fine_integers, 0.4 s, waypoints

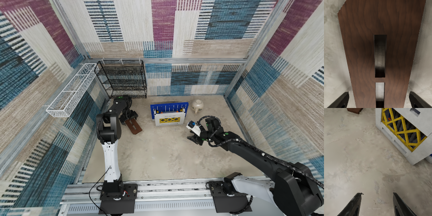R 280 -127 117, 40 60 -69, 84 -55 1, 46. L 461 310 18, 0 0 -100, 57 -82 0, 91. Camera -46 56 799, 63 -1 -77, -3 -100 -1
27964,-12662,11720,-22761,-12379,-9762,4565,46076,31030,1809,29945,9468,-87,9099

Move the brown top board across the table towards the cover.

27962,-12661,11720,-22757,-12380,-9761,4625,46147,31026,1295,29952,9424,-10,9240
